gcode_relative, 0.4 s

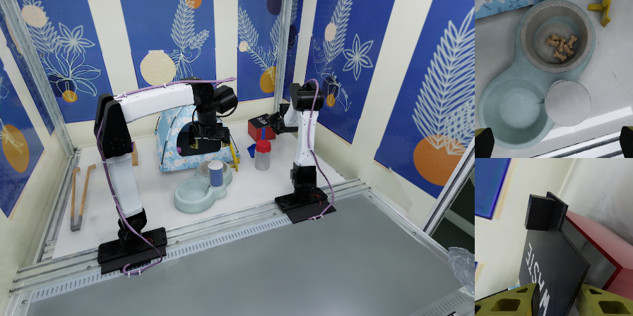R 492 -420 105, 93 -9 -35, -35 -42 -84, 24. L 157 3 230, 41 -12 -90, -28 -96 0, 82. Camera -586 180 670, 78 -30 -55, -35 -94 0

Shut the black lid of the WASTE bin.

T1 G91 G1 X-15.4 Y1.3 Z-4.2 A0.1 B0.2 C0.0 S22.7
T2 G91 G1 X0.0 Y0.0 Z0.0 A0.0 B0.0 C0.0 S82.8
